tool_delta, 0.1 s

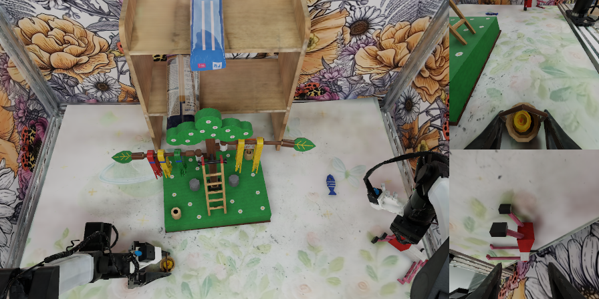R 469 834 275, 16 98 -13, 68 -1 73, 56. L -147 896 208, 90 43 13, 13 2 -99, 47. Camera 926, 1 85 53, 100 -1 0

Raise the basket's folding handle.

R500500500500500500499 L500500500500500499521
